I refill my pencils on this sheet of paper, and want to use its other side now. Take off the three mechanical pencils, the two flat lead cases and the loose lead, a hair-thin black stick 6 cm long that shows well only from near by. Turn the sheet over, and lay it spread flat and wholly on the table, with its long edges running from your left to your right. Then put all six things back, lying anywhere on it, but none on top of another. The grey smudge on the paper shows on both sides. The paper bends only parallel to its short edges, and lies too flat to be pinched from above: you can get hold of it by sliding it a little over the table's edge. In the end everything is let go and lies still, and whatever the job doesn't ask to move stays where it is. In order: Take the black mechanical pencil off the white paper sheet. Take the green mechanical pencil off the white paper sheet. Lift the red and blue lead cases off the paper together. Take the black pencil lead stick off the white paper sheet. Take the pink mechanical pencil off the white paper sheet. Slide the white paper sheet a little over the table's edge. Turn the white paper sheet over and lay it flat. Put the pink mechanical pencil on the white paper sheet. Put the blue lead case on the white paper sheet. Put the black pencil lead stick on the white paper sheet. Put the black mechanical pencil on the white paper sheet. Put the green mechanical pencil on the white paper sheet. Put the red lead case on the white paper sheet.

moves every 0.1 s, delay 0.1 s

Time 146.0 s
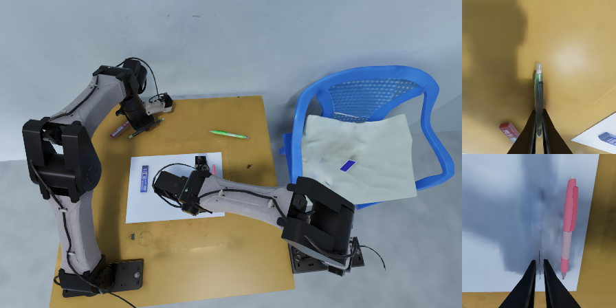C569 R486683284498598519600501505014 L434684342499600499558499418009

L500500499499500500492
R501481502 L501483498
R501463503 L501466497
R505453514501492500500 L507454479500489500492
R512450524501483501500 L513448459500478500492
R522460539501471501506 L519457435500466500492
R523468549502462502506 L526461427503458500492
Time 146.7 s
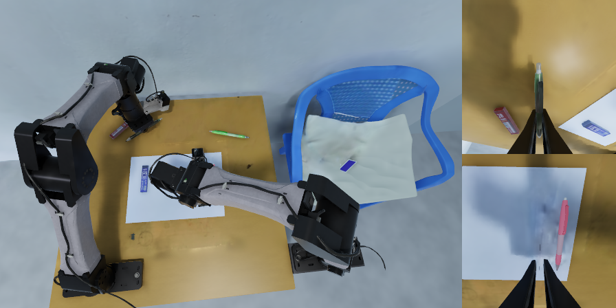C569 R489672293497598519598500518017 L437675328498600492574496433009

R521479553502455503507 L530471428505454500492
R518487552502450504500 L530481436508451500492
R514490552502447505506 L528489441510446500492
R511490554503446507500 L528494442510443500492
R508490555504445508506 L523505460511456499492
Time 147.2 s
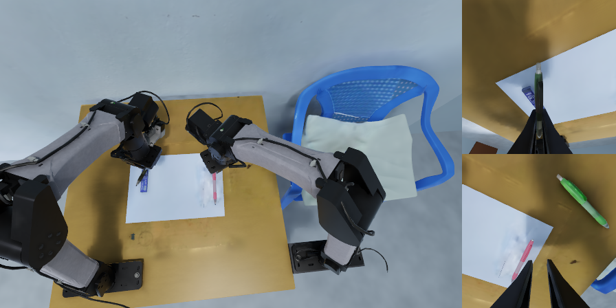C569 R501670313490599512581500559026 L446673298496599490598502478009

R504491558505444509500 L517516477510469498492
R504498553504444508506 L511513497510482497492
R505502546503444506500 L508504506509489496492
R504513531502456505500 L508494512510495496492
R502522518500467504500 L506492509508498496492
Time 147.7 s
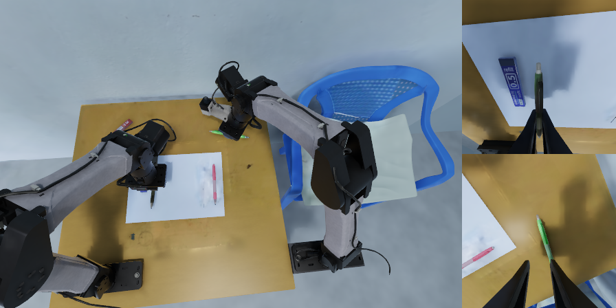C569 R506671338478597508536501593033 L449679291497600492600504504009

R499517504499479504500 L505492506507499497492
R494507501500487504500 L504492505506500497492
R492496501501492505500 L503492504505500497492
R492492502502495505500 L503494502504501498492
R492492503501496505500 L502497501
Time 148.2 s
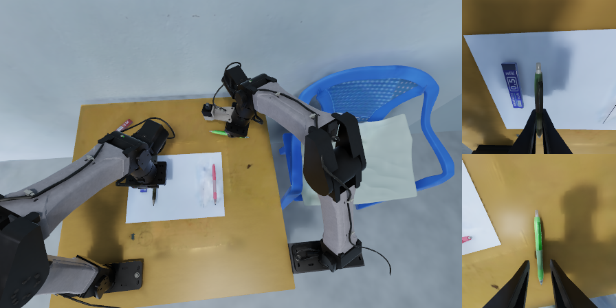C569 R508678339478598502521503598033 L450677293499600498600501506009

R493493503501497505500
R494493503501498505500
R497496501500499503500
R498497501
R500498501
